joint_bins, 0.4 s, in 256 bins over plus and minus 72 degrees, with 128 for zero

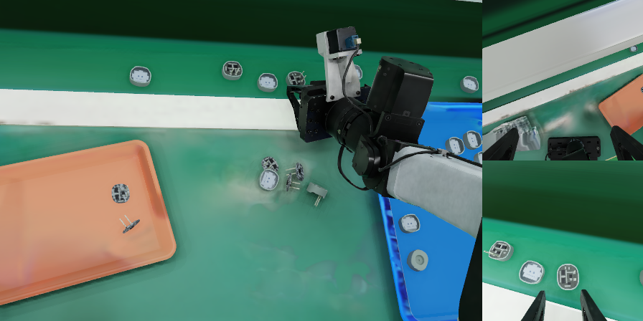R joints 11 111 52 15 -19 -14, 441 -170 22, 60 45 -66, 55 -83 -6, 37. L joints 22 62 90 -92 11 20, 189 353 302, 47 -1 -88, 0 -100 1, 94. Camera 0 1 705, 40 -15 -90, 25 -93 26

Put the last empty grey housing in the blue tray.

137 118 139 75 144 149 99 128 128 128 128 128 128 255
